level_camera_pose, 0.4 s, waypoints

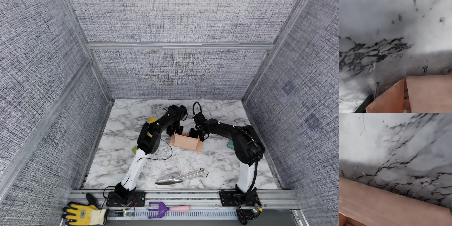R 147 866 478, -36 93 12, 91 37 -18, 0. L 37 865 500, 1 99 -11, 96 -4 -27, 54. Camera 881, 0 77 64, 100 0 0
R537716369464593512591537482000 L509716375501599489596496473054

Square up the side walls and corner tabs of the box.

R539719369467594511592534482000 L508715374500599488597497475054
